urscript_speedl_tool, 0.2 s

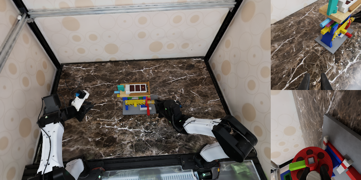R 124 836 452, -39 47 79, 1 86 -51, 15. L -233 726 376, 59 53 61, 72 0 -69, 19. Camera 927, 0 84 54, 100 0 0

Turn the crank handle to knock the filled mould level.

speedl(in_tool([-0.003, 0.005, 0.008, -0.11, -0.04, -0.03]), a=5) # right
rq_move(220) # right
speedl(in_tool([0.000, 0.000, 0.000, 0.00, 0.00, 0.00]), a=5) # left
rq_move(204) # left
